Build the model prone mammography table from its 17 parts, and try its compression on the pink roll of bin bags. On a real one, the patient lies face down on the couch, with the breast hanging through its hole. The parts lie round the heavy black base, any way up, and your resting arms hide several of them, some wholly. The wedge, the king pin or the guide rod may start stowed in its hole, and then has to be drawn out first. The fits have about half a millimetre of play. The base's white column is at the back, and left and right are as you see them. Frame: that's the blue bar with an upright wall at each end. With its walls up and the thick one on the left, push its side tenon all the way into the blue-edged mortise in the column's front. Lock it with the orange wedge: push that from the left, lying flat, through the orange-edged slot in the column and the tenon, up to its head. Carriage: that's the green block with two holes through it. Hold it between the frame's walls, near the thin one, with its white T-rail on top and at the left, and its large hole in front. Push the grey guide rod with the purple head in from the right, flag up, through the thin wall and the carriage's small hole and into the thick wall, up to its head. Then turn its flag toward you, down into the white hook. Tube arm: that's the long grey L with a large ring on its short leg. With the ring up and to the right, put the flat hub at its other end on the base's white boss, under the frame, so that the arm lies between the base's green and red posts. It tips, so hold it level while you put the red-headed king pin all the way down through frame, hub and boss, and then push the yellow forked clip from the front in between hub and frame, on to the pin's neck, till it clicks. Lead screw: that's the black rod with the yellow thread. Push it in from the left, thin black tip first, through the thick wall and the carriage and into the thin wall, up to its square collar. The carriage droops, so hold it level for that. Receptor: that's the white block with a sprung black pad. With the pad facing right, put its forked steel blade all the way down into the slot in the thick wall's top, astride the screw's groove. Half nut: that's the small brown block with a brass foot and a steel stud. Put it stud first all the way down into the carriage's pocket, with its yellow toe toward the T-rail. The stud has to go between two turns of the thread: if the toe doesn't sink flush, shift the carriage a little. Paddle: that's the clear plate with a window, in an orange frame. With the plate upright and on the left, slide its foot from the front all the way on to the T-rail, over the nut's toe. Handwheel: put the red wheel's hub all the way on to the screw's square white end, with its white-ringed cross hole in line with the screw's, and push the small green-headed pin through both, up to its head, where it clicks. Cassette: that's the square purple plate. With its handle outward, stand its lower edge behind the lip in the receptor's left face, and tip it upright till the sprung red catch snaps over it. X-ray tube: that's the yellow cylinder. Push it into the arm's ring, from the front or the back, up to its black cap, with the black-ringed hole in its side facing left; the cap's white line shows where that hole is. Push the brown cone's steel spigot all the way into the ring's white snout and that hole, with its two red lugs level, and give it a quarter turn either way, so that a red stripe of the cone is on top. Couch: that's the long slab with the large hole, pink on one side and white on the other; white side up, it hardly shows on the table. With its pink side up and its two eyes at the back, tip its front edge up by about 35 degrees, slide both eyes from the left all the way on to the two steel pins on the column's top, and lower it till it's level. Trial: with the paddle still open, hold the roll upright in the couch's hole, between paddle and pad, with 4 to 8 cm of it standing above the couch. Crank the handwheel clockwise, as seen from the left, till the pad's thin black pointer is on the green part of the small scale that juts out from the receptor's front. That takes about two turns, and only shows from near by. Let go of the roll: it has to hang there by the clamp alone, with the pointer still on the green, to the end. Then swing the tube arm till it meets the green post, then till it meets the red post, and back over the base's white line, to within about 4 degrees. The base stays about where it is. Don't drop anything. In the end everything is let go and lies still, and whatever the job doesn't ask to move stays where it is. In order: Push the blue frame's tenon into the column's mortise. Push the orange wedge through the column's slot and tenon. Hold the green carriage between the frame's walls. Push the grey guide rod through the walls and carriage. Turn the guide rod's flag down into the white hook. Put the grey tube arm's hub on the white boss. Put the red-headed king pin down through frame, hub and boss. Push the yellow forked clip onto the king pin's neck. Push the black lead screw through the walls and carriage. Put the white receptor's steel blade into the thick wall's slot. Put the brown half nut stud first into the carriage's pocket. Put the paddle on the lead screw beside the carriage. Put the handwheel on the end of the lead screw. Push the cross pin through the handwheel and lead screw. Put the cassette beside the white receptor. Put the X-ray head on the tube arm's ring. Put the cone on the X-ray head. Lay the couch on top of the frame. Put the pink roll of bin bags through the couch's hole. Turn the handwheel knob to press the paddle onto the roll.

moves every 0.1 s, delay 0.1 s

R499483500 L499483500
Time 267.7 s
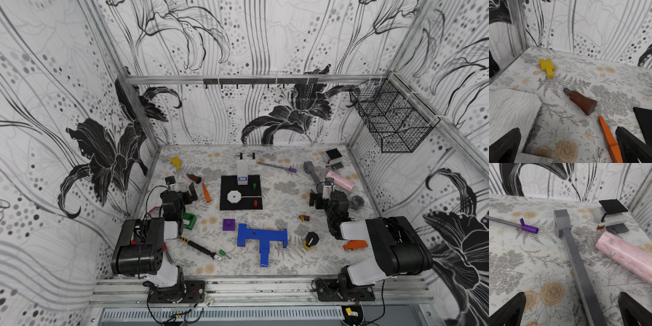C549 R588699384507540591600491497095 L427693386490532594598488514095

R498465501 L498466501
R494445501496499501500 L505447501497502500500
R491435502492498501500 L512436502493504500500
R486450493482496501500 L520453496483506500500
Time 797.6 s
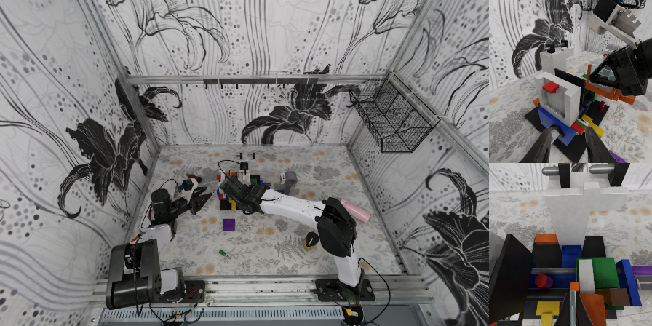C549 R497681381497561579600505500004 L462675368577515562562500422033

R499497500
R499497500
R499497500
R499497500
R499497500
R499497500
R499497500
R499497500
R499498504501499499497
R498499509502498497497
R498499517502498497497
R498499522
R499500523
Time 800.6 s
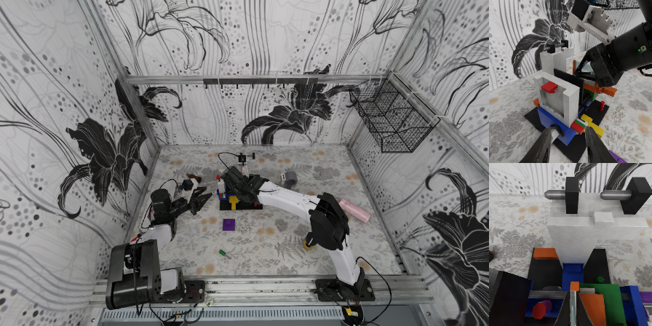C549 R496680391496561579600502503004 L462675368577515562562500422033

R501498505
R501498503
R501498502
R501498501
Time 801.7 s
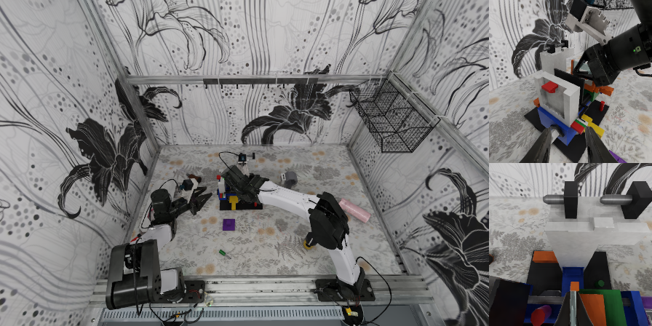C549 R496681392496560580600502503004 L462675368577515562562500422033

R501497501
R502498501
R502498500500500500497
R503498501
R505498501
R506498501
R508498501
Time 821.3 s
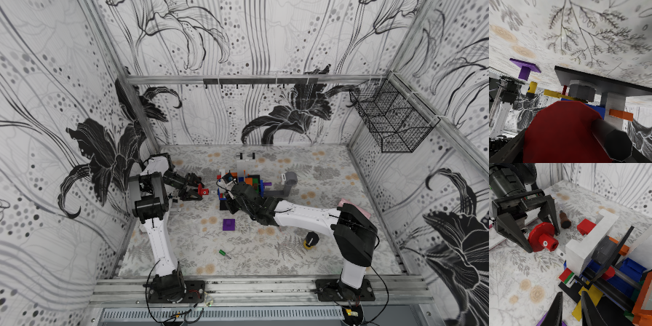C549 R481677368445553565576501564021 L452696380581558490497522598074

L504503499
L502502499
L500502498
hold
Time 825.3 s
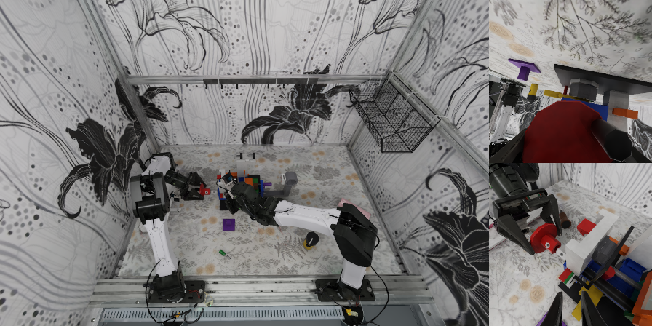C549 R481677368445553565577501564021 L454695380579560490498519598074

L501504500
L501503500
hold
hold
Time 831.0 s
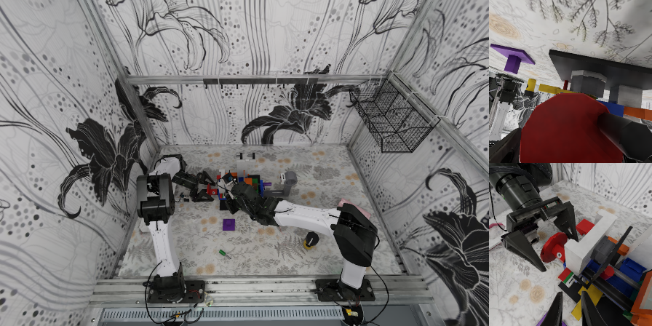C549 R481677368445553565577501564021 L464695380582557490499519598090

L497504498499501503500
L498503499
L499502499
hold
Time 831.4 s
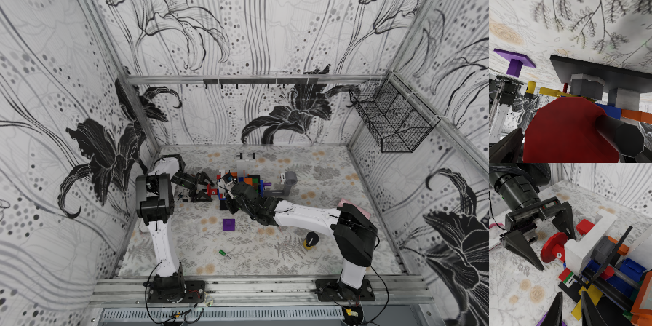C549 R481677368445553565577501564021 L463696380581558490498519598090

hold
hold
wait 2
R496508487496497496500 L496497502
R492516475493494492500 L491494502
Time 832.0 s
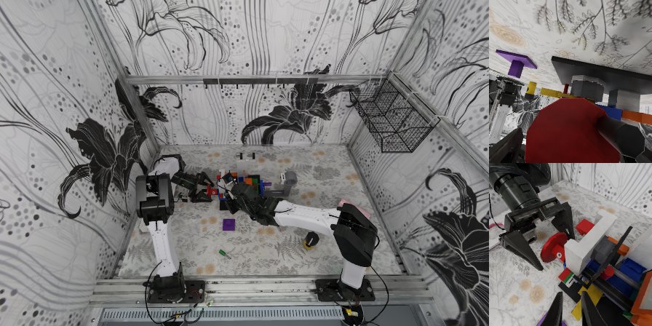C549 R481677368445553565577501564021 L463696379580559489498520598090

R492518472492494492500 L490494501
R490523464490492490500 L487496500
R491529459487491488500 L486497498
R493528462488492488500 L488498499
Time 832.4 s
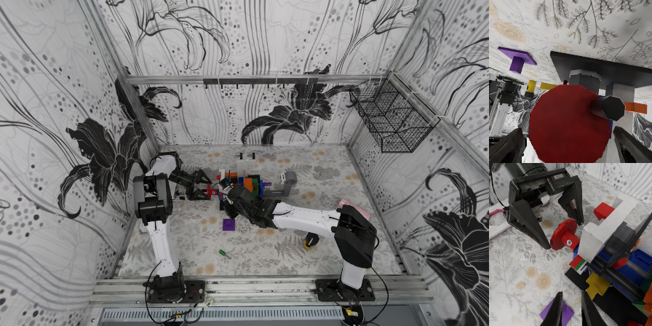C549 R480680363446559560574499567021 L460693380580559491498518598090

R496531460487492486500 L484495499499502501500
R500537457486492484500 L482492499501503501500
R501537461486493485500 L483492499501504501500
R504537458486493483509 L489492496504507502500
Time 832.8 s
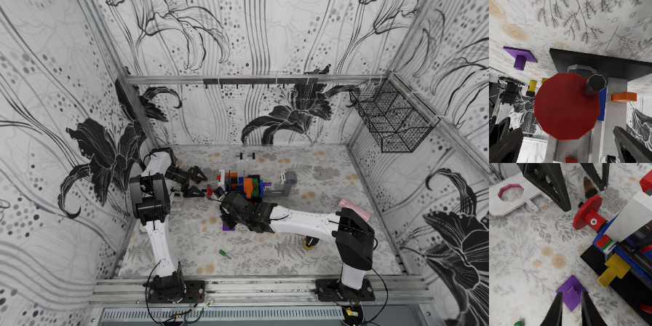C549 R478684351448571549568499574021 L455688382579561493499514599090

R507536456485493482509 L497494493507511504500
R507532459487493484505 L501496492506511503500
R510533456487493483500 L503493492508512504500
R513533455486493481500 L504488492511513504500
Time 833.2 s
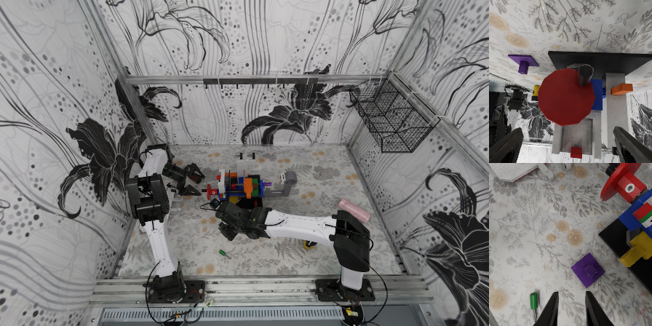C549 R478689341454580539563498578029 L452686382577564492505506600090

R512530460488494483500 L505487491509511504500
R513531457487494481500 L506483490511512504500
R516532455487494480500 L505479490513513505500
R514530459488495481500 L505480491512511505500
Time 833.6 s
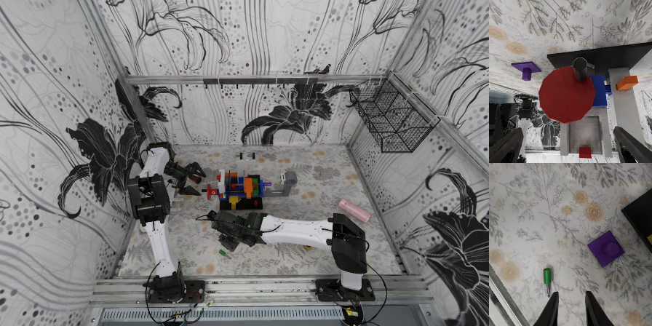C549 R480694331462588528557498582029 L453684382573567491515496599090

R504535466491496484500 L506479491513513505500
R493539474493498487500 L506479491515514506500
R493534482495499490500 L506479491517516506500
R499526487496500492500 L506477490518517507500
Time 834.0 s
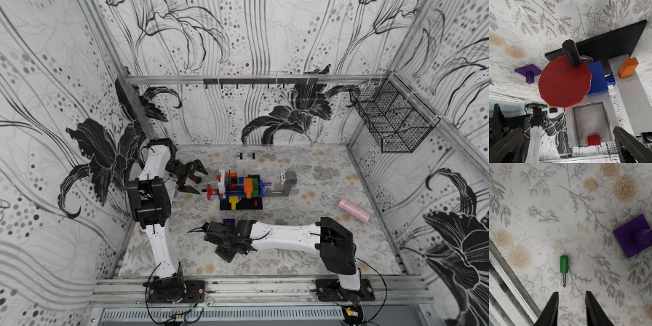C549 R478702321473594520553497585029 L455679380568573492529482594090

R505515491496500494500 L506477491519518507500
R505510493497500496500 L505477492520518508500
R505510493497500496500 L505478492520519508500
R505511493497500496500 L504477493520519508500
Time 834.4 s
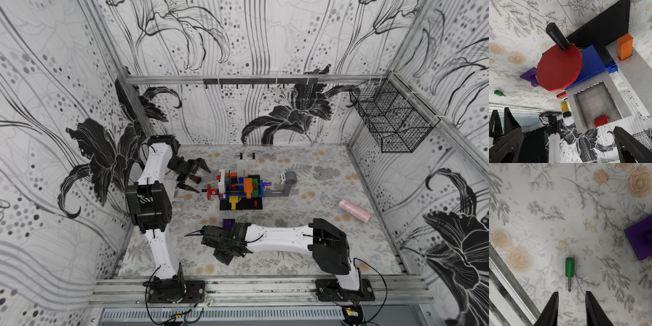C549 R478704320474595519553498585029 L457673378562578495546469583090

R505510494498500496500 L504477494521519508500
R504510495498500496500 L503477494520518508500
R503507496499500497500 L503477493520518508500
R501503498 L503477494521519508500
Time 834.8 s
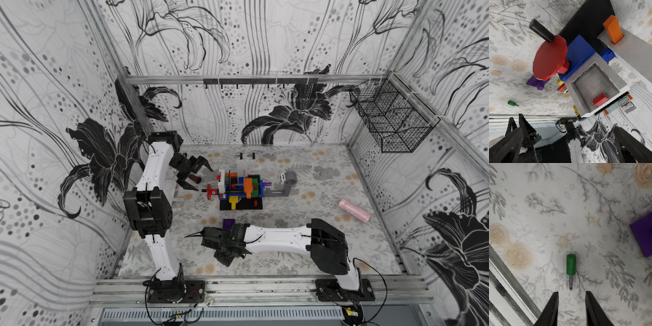C549 R479707319477596517553498585029 L459667376556583499562459567090

L503477494521519509500
R498498500 L503476494522519509500
R498498501 L503476495522519509500
L503476497522519509500
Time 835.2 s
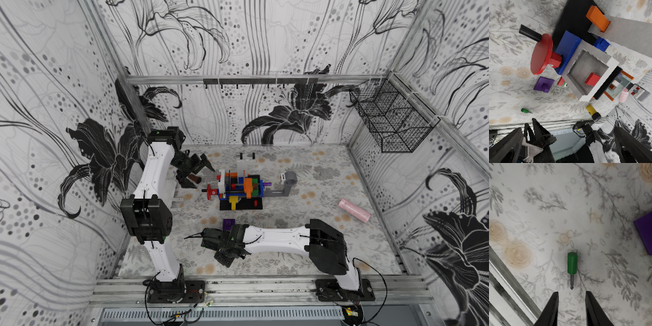C549 R479707318478596516553497585029 L460662374551586504574455550090

L503476499523519509500
L503477500524519508500
L503477500524519508500
L504477501525519508500
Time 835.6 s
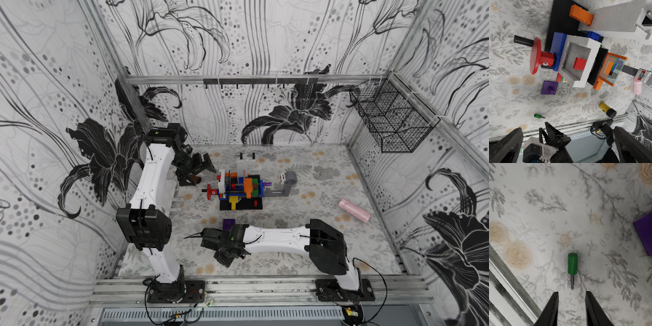C549 R479707318478596516553498585029 L461655370545589511585454526090

L505478503525519508500
L505479505525519508500
L505481506525518507500
L505482506525518507500
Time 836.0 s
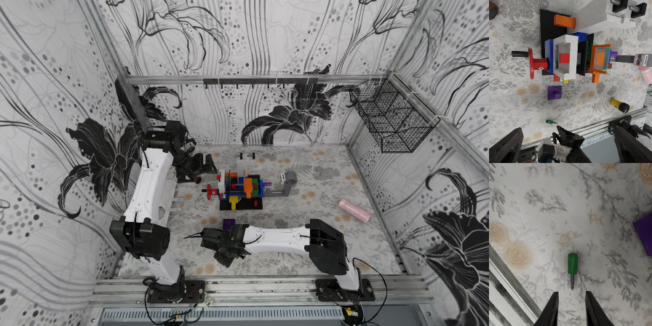C549 R479707318478596516553498585029 L463649367542589519590457504090

L506481506526518507500
L507480508526518507500
L508479509527518507500
L508479510527518506500
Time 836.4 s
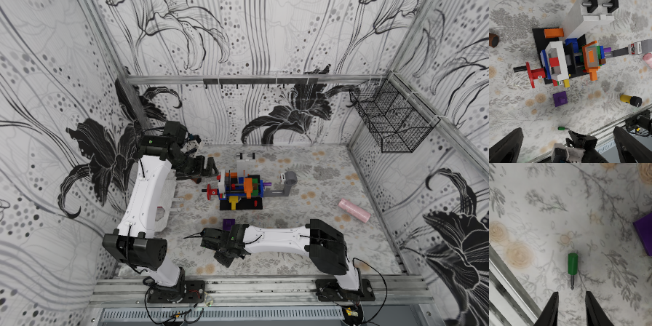C549 R479707318478596516553498585029 L464644365541587528591463482090

L509479510527518506500
L509478510528518506500
L509478510528517506500
L508479510526515506500
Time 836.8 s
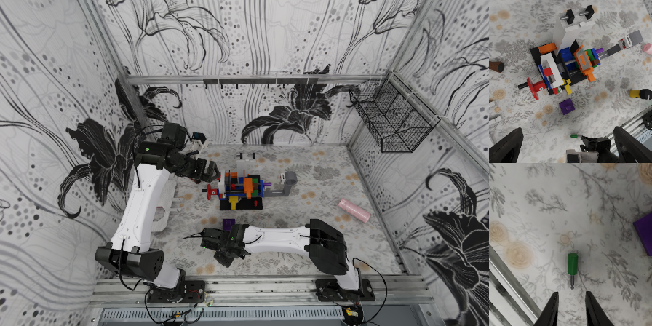C549 R479707318478596516553498585029 L466639364542582538587475458090

L507480511523513505500
L506484513518509503500
L506486512517507502500
L506486511517507502500
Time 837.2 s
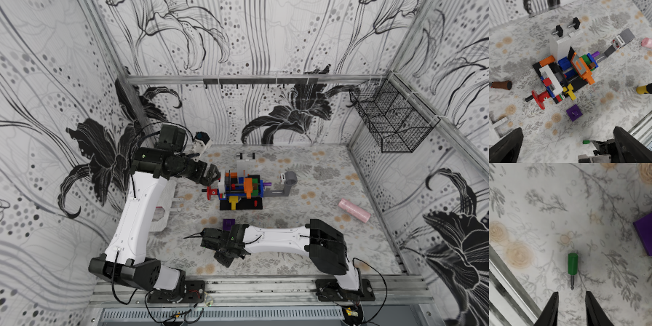C549 R479707318478596516553498585029 L468636363543578545583486446090

L506484509518508503500
L506480509519508503500
L506483510516507502500
L505487511513505501500
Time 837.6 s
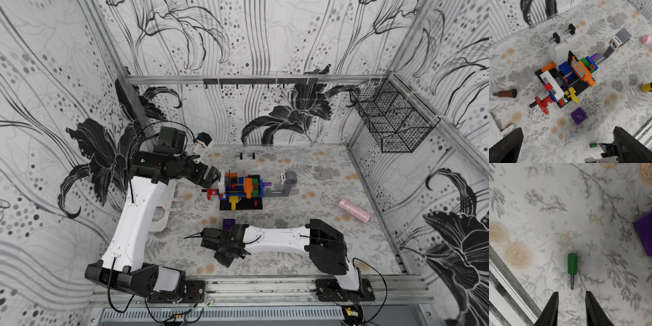C549 R479707318478596517553497585029 L468634362544576548580492440090

L504490512511503500500
L504491512509502500500
L504491511509502499500
L504490511509502499500
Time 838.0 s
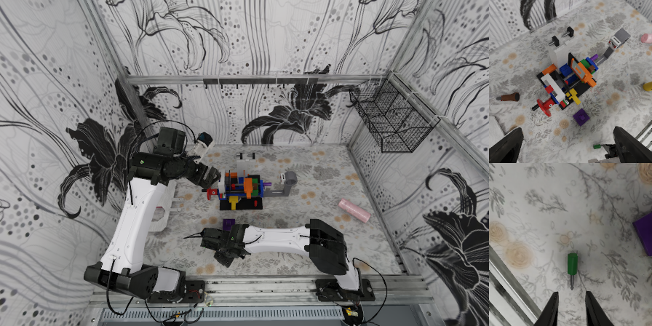C549 R479707318478596517553497585029 L469633362544574550578496438090

L503491510508501499500
L503491508507501499500
L502493506505500499500
L501496504
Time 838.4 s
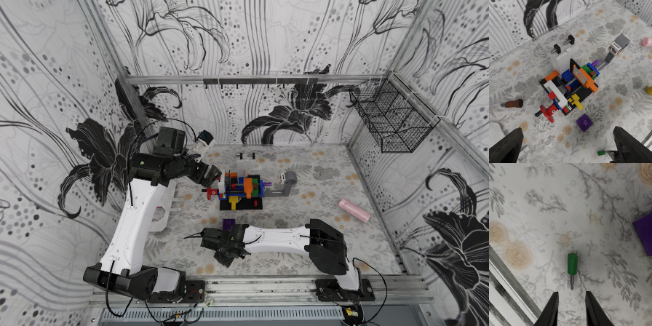C549 R479707318478596517553497585029 L469632364545571554577499437090

L500499502
hold
hold
hold
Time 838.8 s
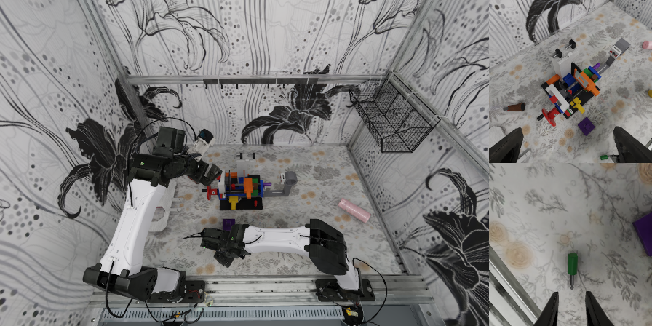C549 R479707318478596517553497585029 L470631365545570555577500436090

hold
R498509503
R497516505500500499500
R496518506
R496518505
R495512504
R495510504
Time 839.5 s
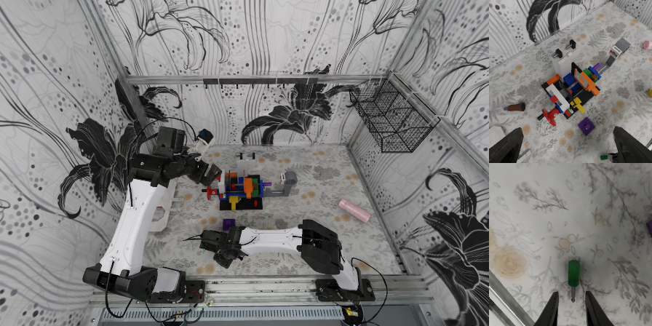C549 R478713318480597516553497585029 L470631365545570556577500437090

R497509504
R498510504
R499511504
R500512504
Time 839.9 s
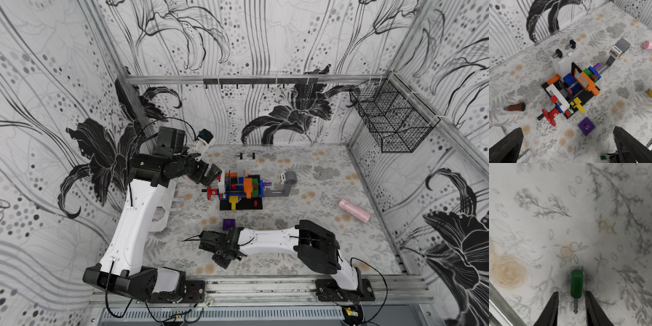C549 R476715319479596516553497585029 L470631365545570556577500437090

R501512504
R502509504
R503506504
R504505503499499499471
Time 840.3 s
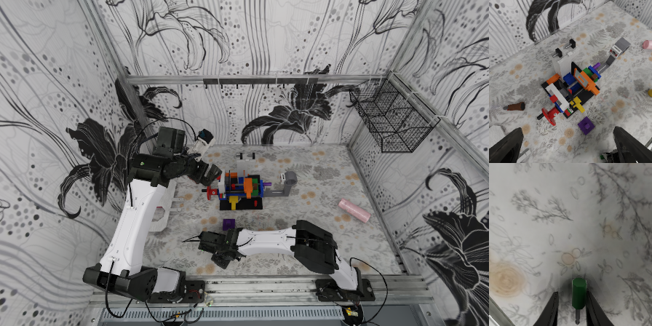C549 R475717319478596517553497585029 L470631365545570555577500437090

R505505503499499499471
R505505503499499499489
R504505503499499499489
R504505502499500499489
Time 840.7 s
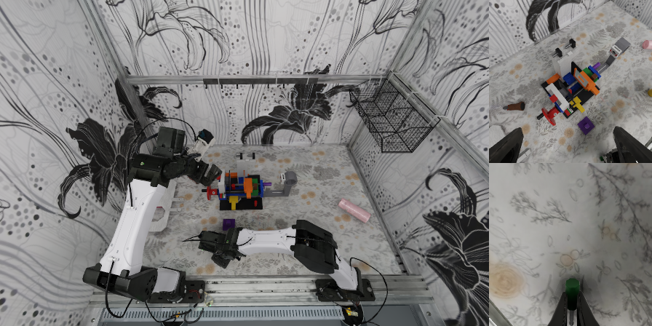C549 R475717320478596517552497585012 L470631365545570555577500437090

R504505501
R504505501
R505505501
R504505501
R504505501
R504505501
R504505501
R504505501
R504505501
R504505501
R505505501
R504505501
R504505501
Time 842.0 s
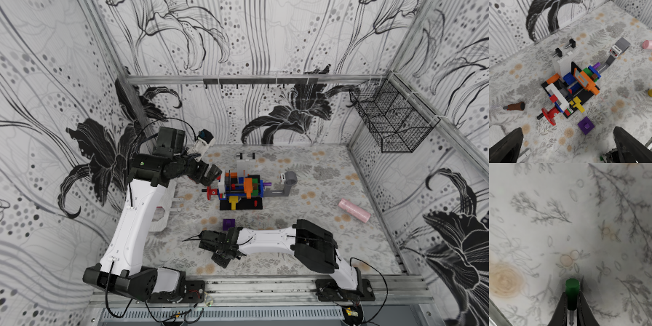C549 R475717320477596516552498585012 L470631365545570555577500437090

R502493501
R499482500500500500490
R502468503502498502490
R503454505504496504490
R502448505505496506490
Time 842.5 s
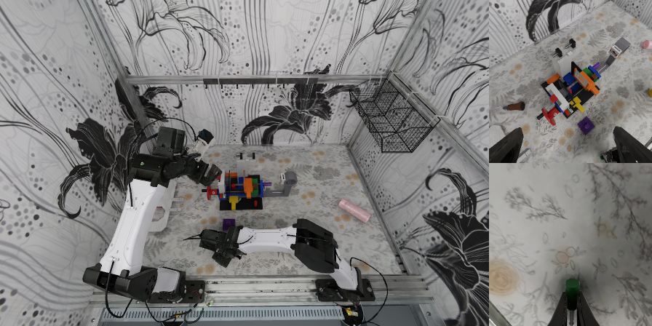C549 R476716320479597516552497586012 L470631365545570555577500437090

R506439508509494510490
R511437511512492511490
R513446511512492510490
R513448514515492511490
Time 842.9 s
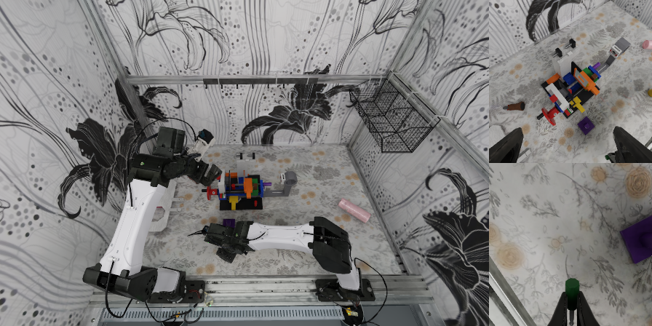C549 R479706322474595519548495588012 L470631365545570555577500437090

R515450516517491512490
R512457513515493511490
R512454514517492513490
R513452516519492514490
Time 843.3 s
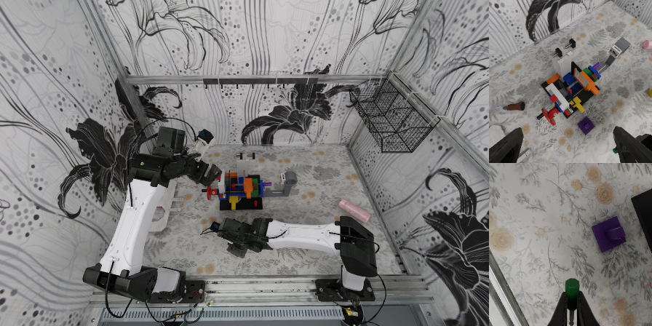C549 R487695326466590529541487590012 L470631365545570555577500437090

R512460512516493511490
R513456514518494512490
R516456514520493513490
R514464510516495511490
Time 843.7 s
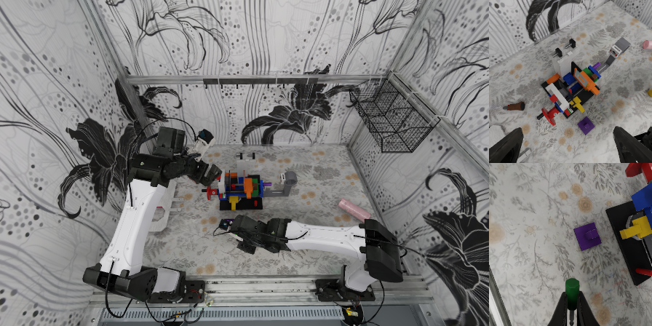C549 R493689329459584537536478591012 L470631365545570555577500437090

R517461512519495511490
R518459513521495512490
R516467510517496510490
R518464511519497511490
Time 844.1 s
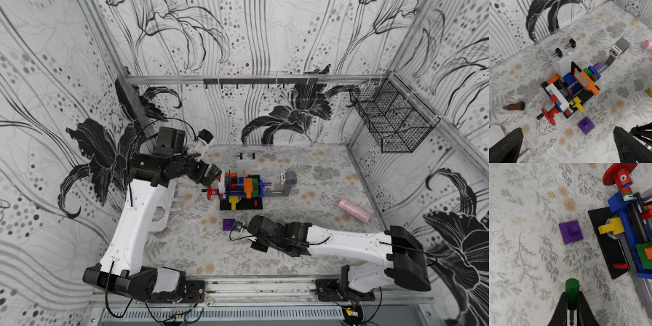C549 R502685331453576546532466589012 L470631365545570555577500437090

R518464511520497511490
R515471508516498509490 L504508498494498495500
R504471506512499509490 L508516496488496490500
R494473505508499508490 L512522494483495486500
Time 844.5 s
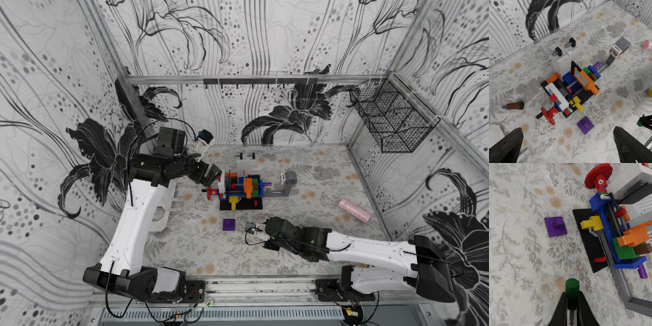C549 R511681334449566555531454583012 L470633365545571554578497438090

R494479503505500507490 L515522492481494483500
R495481502504500506490 L517520492480494482500
R495481501504500507490 L518518492480494481500
R496483501503500506490 L518516492480494482500
